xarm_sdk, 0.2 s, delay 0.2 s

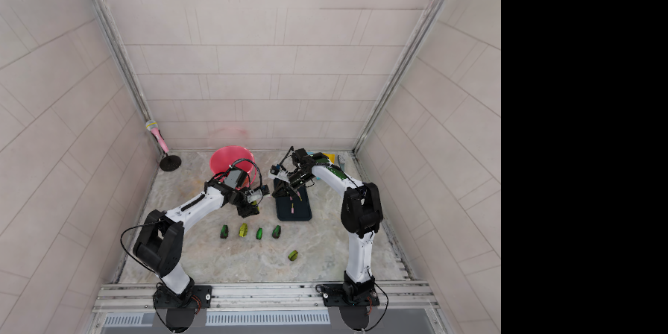R 350 -48 144, -20 75 -63, -94 3 34, 5. L 304 40 127, 17 -57 -80, 98 22 5, 60. Camera -127 66 892, 65 -1 -76, -1 -100 0
right.set_servo_cartesian([349.5, -48.4, 143.9, 151.6, 44.5, -112.4])
right.set_gripper_position(50)
left.set_servo_cartesian([304.5, 39.8, 127.3, 176.3, 36.6, 100.3])
left.set_gripper_position(550)

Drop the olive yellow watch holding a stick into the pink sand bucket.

right.set_servo_cartesian([340.1, -36.8, 148.8, 147.4, 45.0, -110.1])
right.set_gripper_position(0)
left.set_servo_cartesian([324.4, 41.1, 146.4, 171.1, 38.2, 99.5])
left.set_gripper_position(453)
